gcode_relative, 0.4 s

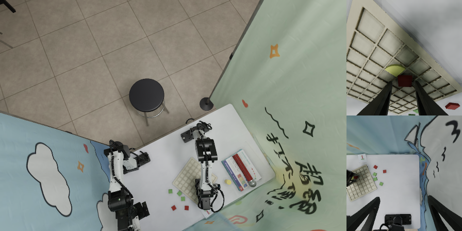R 277 -276 308, 50 -1 -87, -1 -100 1, 94. L 321 87 18, -4 1 -100, 91 -42 -4, 46. Camera 133 -10 1358, -22 11 -97, 46 89 0

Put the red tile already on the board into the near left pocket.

T2 G91 G1 X4.7 Y-2.5 Z7.8 A-0.6 B-1.2 C0.0 S15.6
